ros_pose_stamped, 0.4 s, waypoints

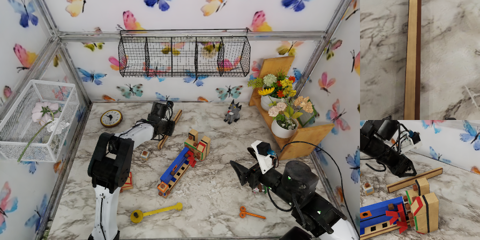R 238 -142 261, 79 56 -24, 58 -82 -1, 81. L 524 112 73, 62 -28 -73, -40 -92 1, 39. Camera -120 62 867, 65 0 -76, -1 -100 0
right_pose: {position: {x: 0.2377, y: -0.1422, z: 0.2612}, orientation: {x: -0.751, y: -0.236, z: -0.586, w: 0.191}}
right_gripper: {position: 0.0805}
left_pose: {position: {x: 0.5242, y: 0.1117, z: 0.0727}, orientation: {x: 0.911, y: -0.187, z: 0.359, w: 0.081}}
left_gripper: {position: 0.0386}

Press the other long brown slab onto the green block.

right_pose: {position: {x: 0.2399, y: -0.1427, z: 0.2688}, orientation: {x: -0.743, y: -0.223, z: -0.601, w: 0.193}}
right_gripper: {position: 0.0809}
left_pose: {position: {x: 0.5286, y: 0.1142, z: 0.0750}, orientation: {x: 0.902, y: -0.195, z: 0.377, w: 0.084}}
left_gripper: {position: 0.0378}
